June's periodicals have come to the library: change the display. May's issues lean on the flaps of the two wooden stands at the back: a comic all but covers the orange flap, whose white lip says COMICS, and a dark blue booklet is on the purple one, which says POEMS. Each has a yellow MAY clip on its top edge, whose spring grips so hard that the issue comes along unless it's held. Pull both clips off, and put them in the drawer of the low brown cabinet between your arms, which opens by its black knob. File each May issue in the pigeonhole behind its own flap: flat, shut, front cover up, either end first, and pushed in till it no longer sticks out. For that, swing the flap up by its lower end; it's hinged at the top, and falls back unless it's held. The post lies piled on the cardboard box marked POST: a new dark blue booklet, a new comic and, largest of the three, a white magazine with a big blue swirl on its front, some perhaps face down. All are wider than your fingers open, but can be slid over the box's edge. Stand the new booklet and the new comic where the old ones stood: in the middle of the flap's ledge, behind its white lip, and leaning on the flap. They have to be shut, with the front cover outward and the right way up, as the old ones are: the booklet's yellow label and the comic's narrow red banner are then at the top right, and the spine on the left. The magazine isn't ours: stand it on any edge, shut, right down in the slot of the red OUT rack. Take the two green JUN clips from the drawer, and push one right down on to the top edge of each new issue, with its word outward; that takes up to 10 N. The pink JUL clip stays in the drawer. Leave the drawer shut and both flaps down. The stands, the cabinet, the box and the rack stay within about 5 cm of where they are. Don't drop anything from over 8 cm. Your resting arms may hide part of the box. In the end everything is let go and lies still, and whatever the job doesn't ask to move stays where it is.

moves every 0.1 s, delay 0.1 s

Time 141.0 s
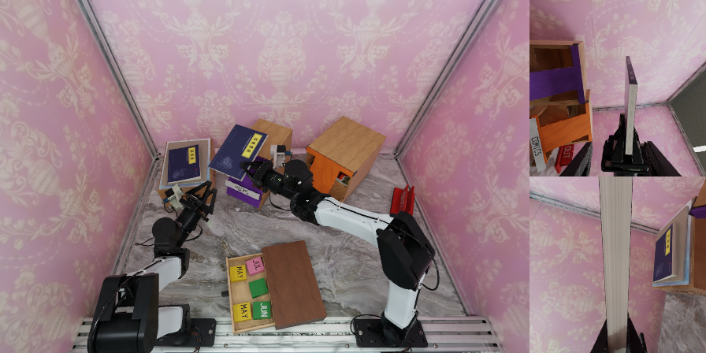C551 R482646382415503552518596523010 L460654366554483582490402486049

L502485505505500499500
L501486503505500499500
L501486502505500499500
L501487502505500499500
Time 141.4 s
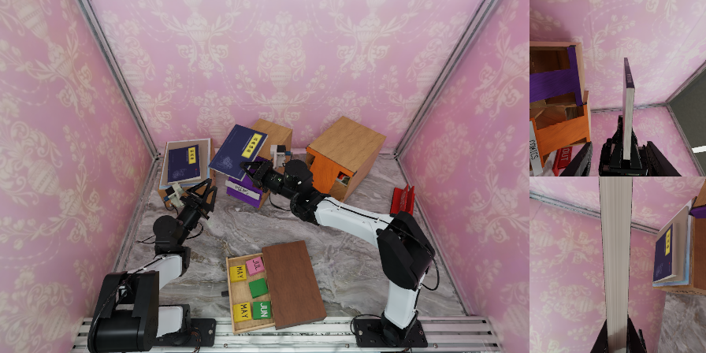C551 R482646382415503552518596523010 L460654367554482582489402485049

L502487502505500499500
L502487502505501499500
L502488502505501499500
L501488502505501499500
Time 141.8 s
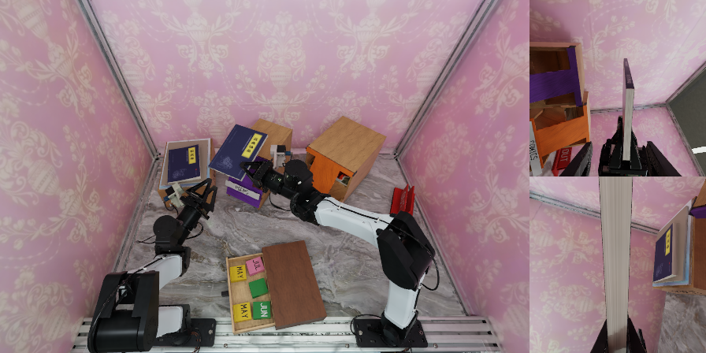C551 R482646382415503552518596523010 L460654367553482583489402486049

L502487502505501500500
L502486501506501500500
L502486501506501500500
L502486501506501500500
L502486501506501500500
L501486501506501500500
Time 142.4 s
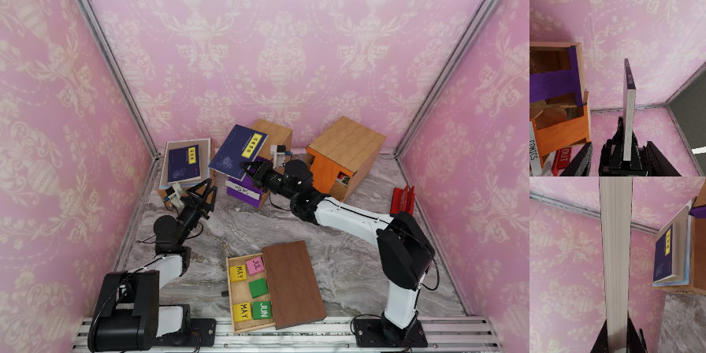C551 R482646382415503552518596523010 L460653367553482583489402485049

L502488501505501500500
L502493500
L501496500
L501497500
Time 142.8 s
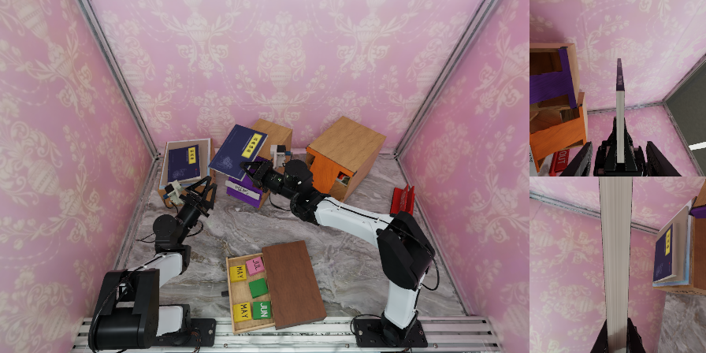C551 R482646382415503552518596523010 L460651367553479582489402482049

L501497500
L501497500
L501497500
L501497500
L501497500
L502497500
L502497500
L507495508501499499500
L512493514
L514493518500498499500
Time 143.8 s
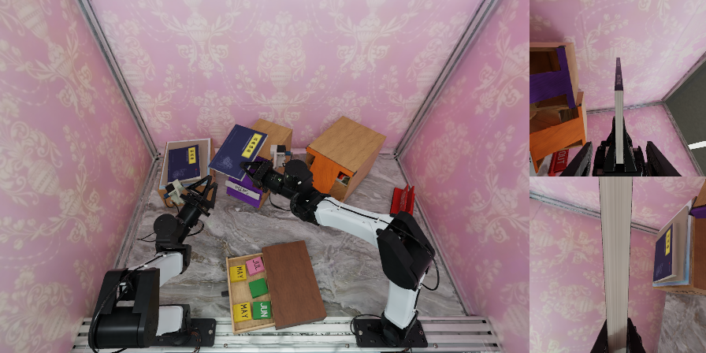C551 R482646382415503552518596523010 L462650369554478581488402481049

L506496514500496500500
L503500513499495500500
L503502513498495501500
L504503514498496501500
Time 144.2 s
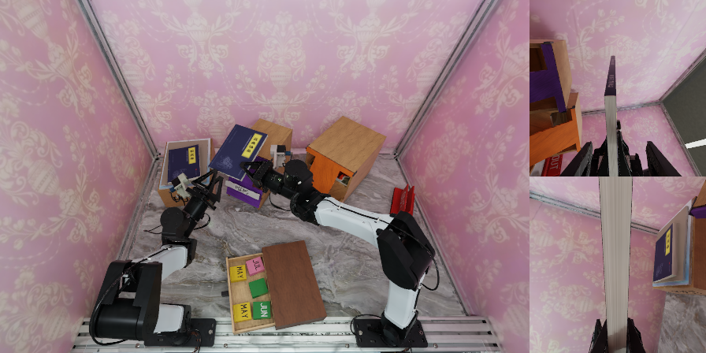C551 R482646382415503552518596523010 L465648372553476581487403480049

L504502513498497501500
L503503511498497501500
L503503510498497501500
L504503510498497501500
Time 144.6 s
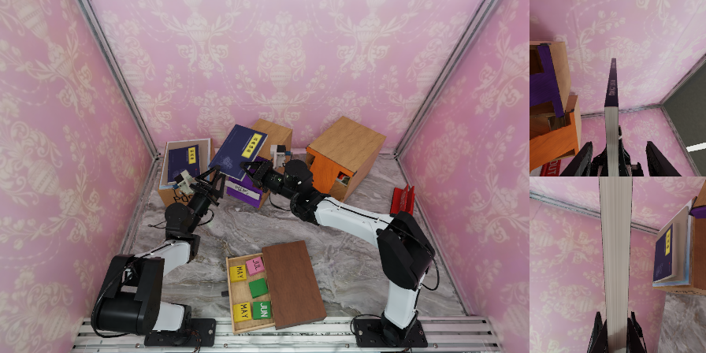C551 R482646382415503552518596523010 L467647375552476582486403480049

L503503510498497501500
L502504508498497502460
L500505505498498502460
L500505504499498502471
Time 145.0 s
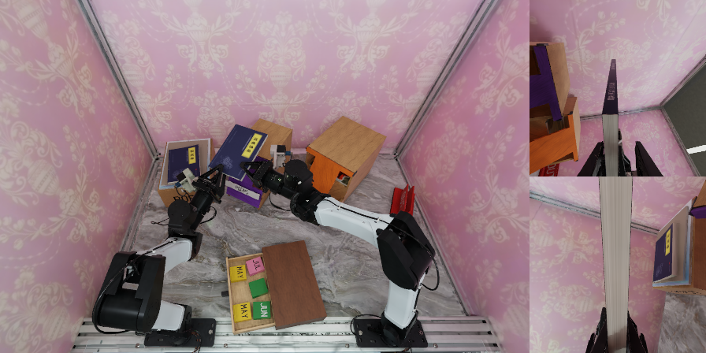C551 R482645382415503552517596524010 L468647377551477583487403481011

R501503501 L499503503499499501489
R501503501 L499502503499499500490
R501503500 L499503503499499500490
R501503500 L499503503499499500490
R501503500 L499503503
R501503500 L499503503
R501503500 L499502502
R501503500 L499502502
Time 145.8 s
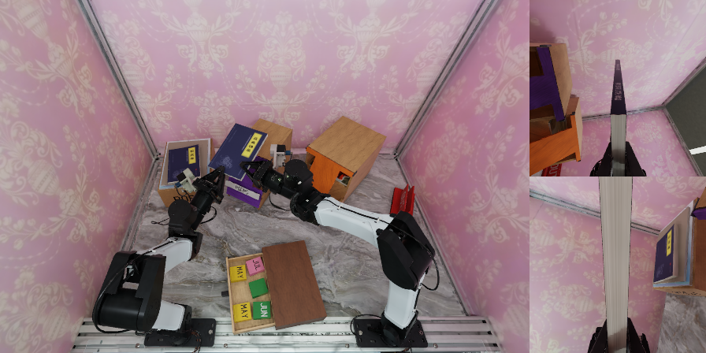C551 R482646382415503552518595524010 L468647377551477583488403481011

R501502500 L499502502
R500502500 L499502502
R500502500 L499502502
R500502500 L499502502
R500502500 L499502502
R500502500 L499502502
R500502500 L499502502
R500502500 L499502502
R500502500 L499501501
R500502499 L499501501
R500502499 L499501501
R500502499 L498501501
R500502499 L499501501
L499501501
L498501501
L499501501
L499501501
L498501501
L498501501
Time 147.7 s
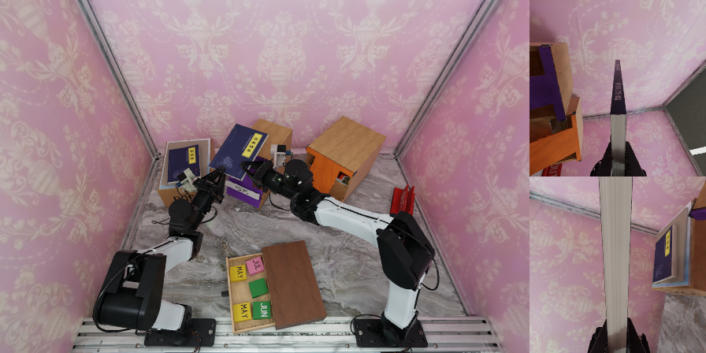C551 R482646383415503552518595524011 L468647377551478583488402482011

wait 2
L498499501
L498499500
R499500500500500500518 L498499500
R499499500500500500518 L498499500
R500499500500500500514 L498499500
R500502500 L500494498
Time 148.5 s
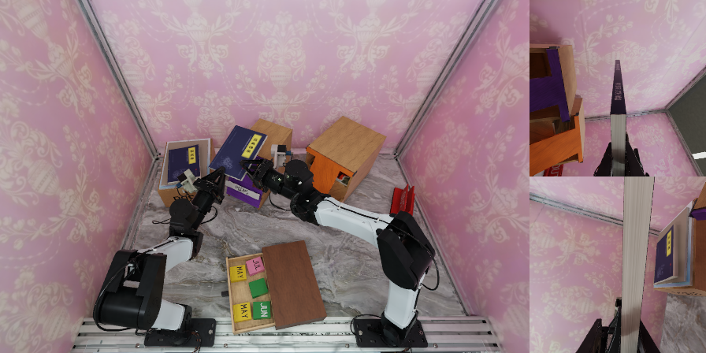C551 R482646383415502553517596523027 L468649378550480584488402484011

R500502500 L500494498
R499502500 L500494498
R512502492500500498505 L500494498
R525503484501500498505 L500494498
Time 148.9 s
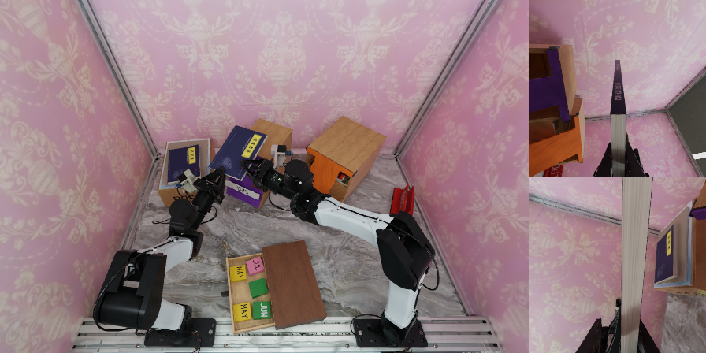C551 R483646383415502553516596523029 L468649378550480585488402484011

R529502482 L500493497503500501490
R533498483506500497496 L501490495505501501490
R536501486510500495500 L501489495505501500490
R531507491509500494500 L501489495505501500490
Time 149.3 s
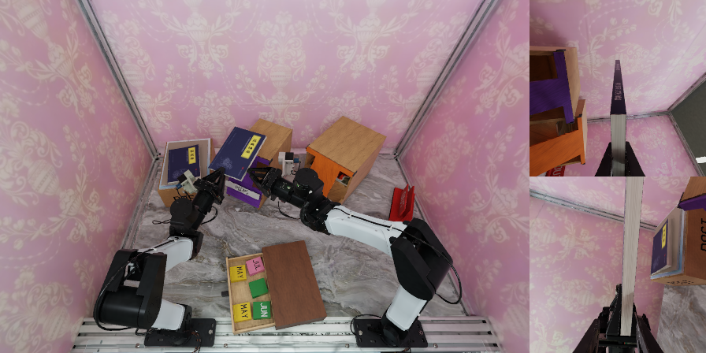C551 R491648375414503552518595524028 L467650378549482585488402485011

R524515499514499490494 L501489495505501500490
R516520504519498487494 L502489495505502500490
R514529508523498483492 L496499485499503504490
R512534511524498481495 L491509475494505509490
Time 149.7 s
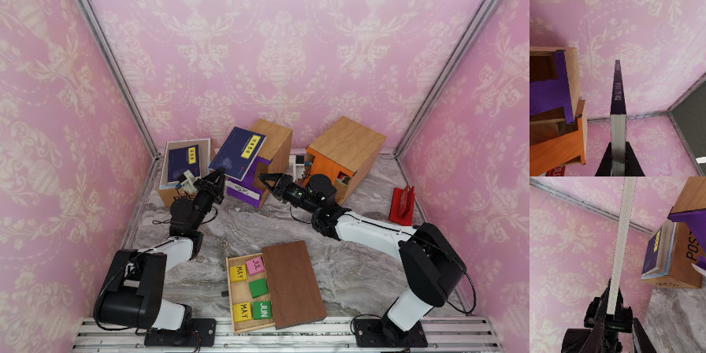C551 R498651375414502551525589538020 L467651379549482586489402486011

R507529509518499485500 L493509474494505508490
R506533510517499485495 L493515471492507509490
R505534510518498484495 L495525470488509511490
R506531511516499486500 L495527472488509510490
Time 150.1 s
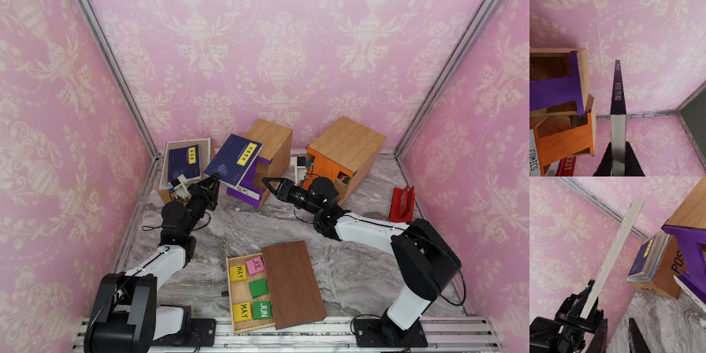C551 R499656377414502550533577554014 L462654372551494586497400495011

R506535512516499485500 L495529468488509510490
R506535512517499484500 L496532466487510510490
R506533511515499485500 L496532467487510509490
R506535511515499485493 L496532465487510509490
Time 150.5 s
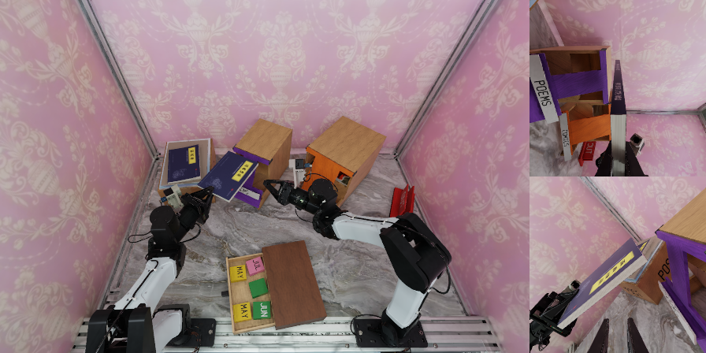C551 R500662379413503550541563566014 L457661364553509584506400507011

R506536511516499485493 L497535463486511509490
R506536511516499485500 L497535463486511509490
R507538512515499485500 L498537461485511508490
R507536511516499485500 L500538459485512508490
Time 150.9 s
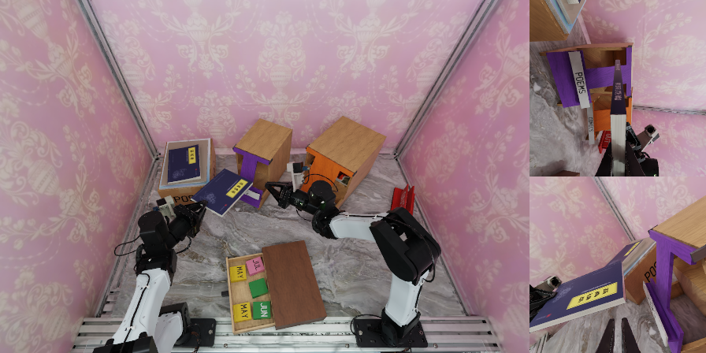C551 R501668382413505550546548575005 L453670356554526580516403520011

R507535511516499486500 L500536458486511507490
R506536511516499485495 L500533456487511506490
R506536512516499485495 L501530455487512506490
R506534512516499486500 L503528456488512505490
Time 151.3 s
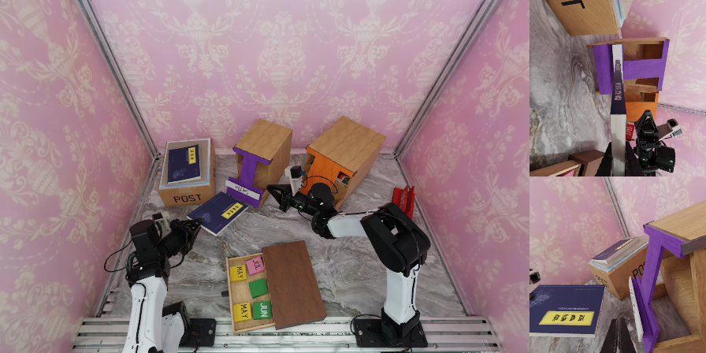C551 R502675384413506549549530582000 L448682345552544573525410535011

R505536515519499485500 L508515467493511502490
R504538517522499483500 L513504478498511499490
R501538518523499483500 L514495487501509497490
R500535517522499484500 L512490493503507496490
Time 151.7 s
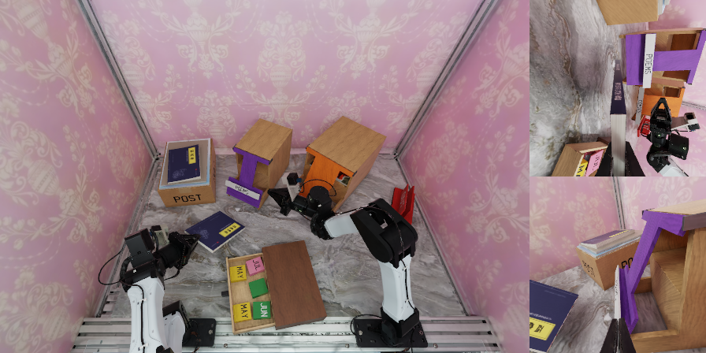C551 R502685387414509550550508586000 L448688338553553566532415543011

R500529515519499486500 L510488495504506495490
R500525514516499488500 L510488496504505495490
R500522513512499490500 L510488497504505495490
R500521511510500491500 L509487497504505495490
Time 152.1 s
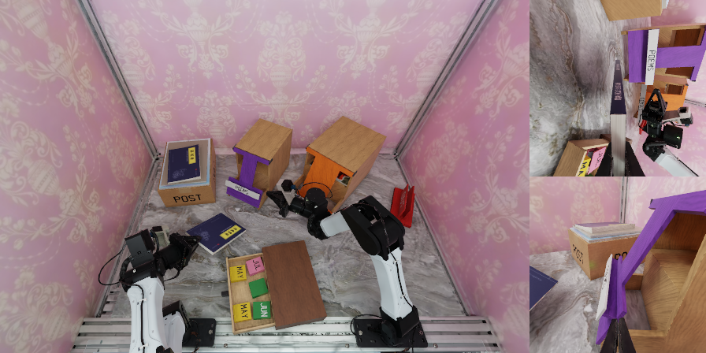C551 R500690389414508550549488587000 L448688337553554565533416543011

R501522510507500492500 L509487497504505495490
R501522509506500493500 L509488497504505495490
R501521509505500493500 L509488497504505494490
R501521509504500493500 L509488497504505494490
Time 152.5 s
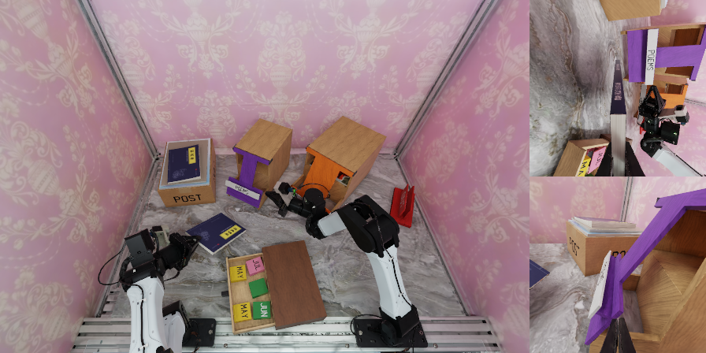C551 R499693390414508550547479585000 L448688337553554565533416542011

R501520508503500493500 L509488497504505494490
R501519508502500494500 L510489497504505494490
R502518506500500495500 L510489497504505494490
R503518505499500496500 L509489497504505494490
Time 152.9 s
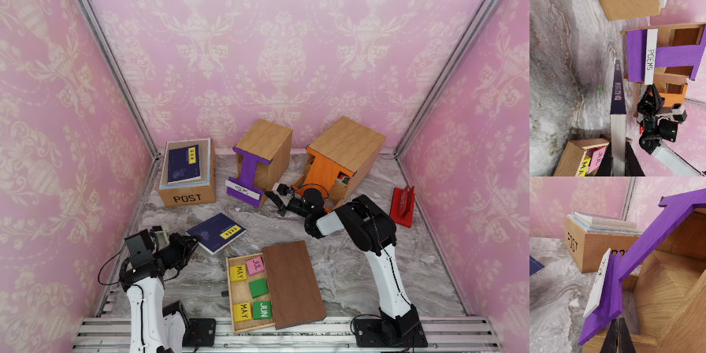C551 R498694391414508550546473584000 L448688337553554565533416542011

R503517504498501496500 L510489497504505494490
R503516505498501496500 L510489497504505494490
R503517505497501496500 L509489498503504494490
R503517505497501496500 L509489497503504494490
R503517505497501497500 L509489498503504494490
R503517505497501497500 L509489498503504494490
R503517505497501497500 L509489497503504494490
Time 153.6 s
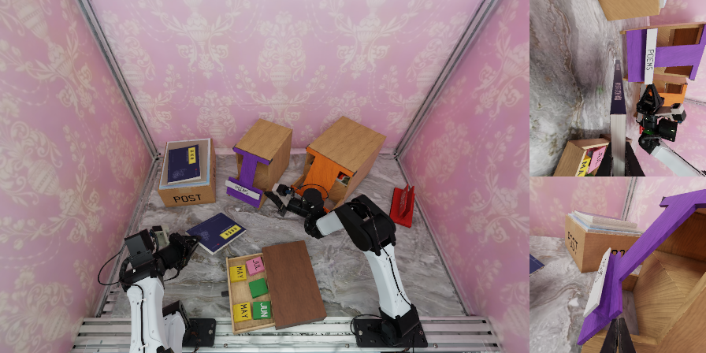C551 R498694391414507550546473584000 L448688337554553565533415542011

R503516505497501496500 L509489497503504494490
R503516505497501496500 L509489497503504494490
R503515504497501497500 L509489498503504494490
R504514504497501497500 L509489498503504494490
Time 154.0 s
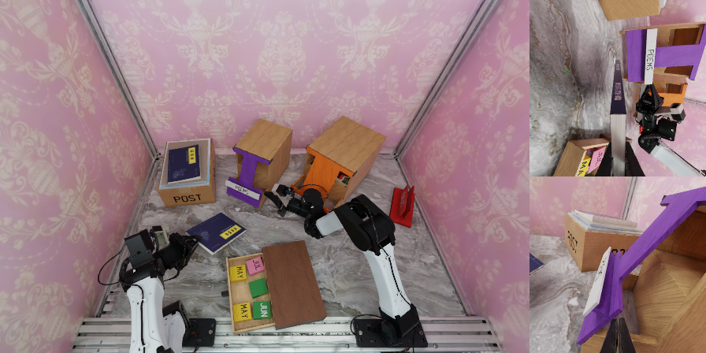C551 R498694391414507550546472584000 L448688337554553565533415542011

R504514504497501497500 L509489497503504494490
R504513504497501497500 L509489497503504494490
R503513504497501497500 L509489498504504495490
R503513504497501497500 L509489497503504494490
R504513504497501497500 L509489497503504494490
R504513504497501497500 L509489498503504494490
R503513504497501497500 L509489498504504494490
R503513504497501497500 L509489498504504494490
R504513504497501497500 L509489498503504494490
R504513504497501497500 L509489497503504494490
R504513504497501497500 L509489497503504494490
R504513504497501497500 L509489498503504494490
R503513504497501497500 L509489498504504495490
R503512504497501497500 L509489497503504494490
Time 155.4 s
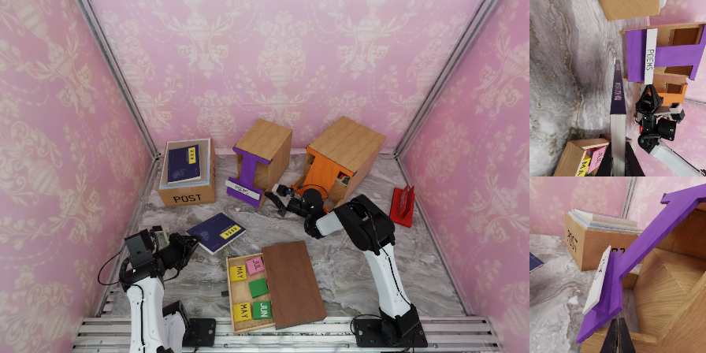C551 R499696391414508550546473584000 L448688337554553565533415542011

R502509503498500498500 L509489498503504494490
R501506502 L509489498503504494490
R493506508 L509489498503504495490
R484507513 L509489498503504494490
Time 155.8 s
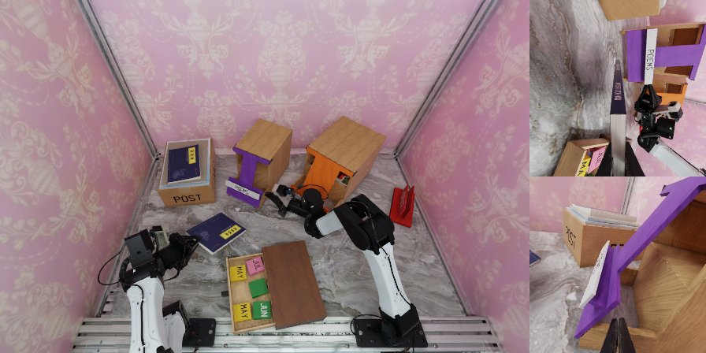C551 R499697392414509550546473584000 L448688337554553565533415542011

R481507514 L508489498504504494490
R482508511 L508489498503504494490
R486510506497501498500 L509489498503504494490
R487510504497501498500 L509489498503504494490
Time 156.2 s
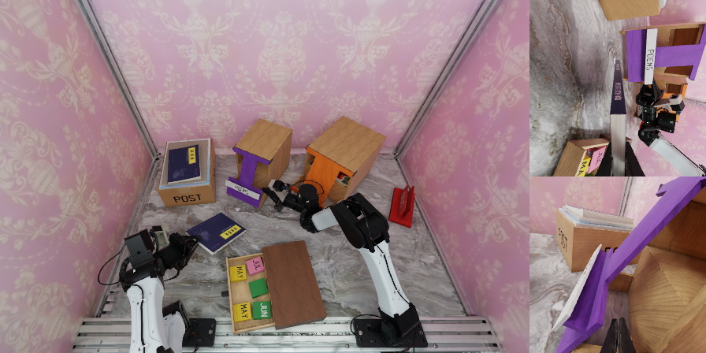C551 R495696398414508550546472584000 L448688337554553565533415542011

R491510502497501498500 L509489498504504495490
R494508501498501498500 L509489498504504494490
R496507500 L509489498503504494490
R496506499 L509489498503504495490
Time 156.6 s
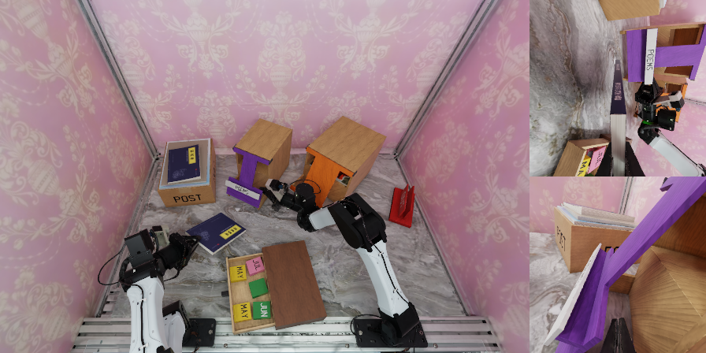C551 R493697398414509550547473584000 L448688337554553565533415542011

R493503493 L509489498503504494490
R489500486 L508489498504504494490
R485494476 L508489498504504494490
R482487468 L509489498504504495490
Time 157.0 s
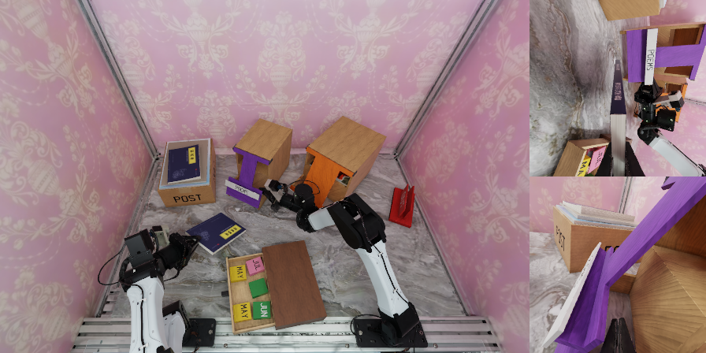C551 R492699397415511552548473584000 L448688337554553565533415542011

R478468461 L509489497503504495490
R474449459 L509489497503504494490
R475438460502499502500 L508489498504504494490
R477432463502499502500 L509489498504504495490
